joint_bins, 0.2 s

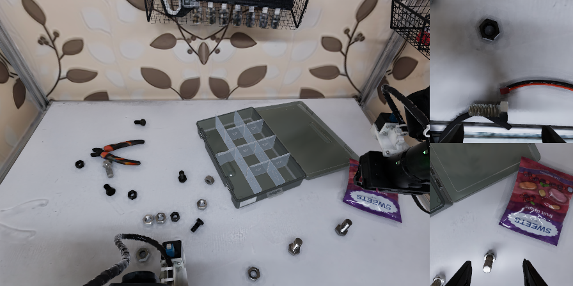R joints -8 75 58 -51 -1 0, 293 -342 139, 39 -4 -92, -13 -99 -2, 49. L joints -83 90 57 -54 -14 -87, 78 38 62, 23 -3 -97, 8 -100 5, 72. Camera 10 -13 571, 68 -2 -74, -3 -100 0

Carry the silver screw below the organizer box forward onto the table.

128 129 129 127 128 129 134 128 128 127 128 128 127 194
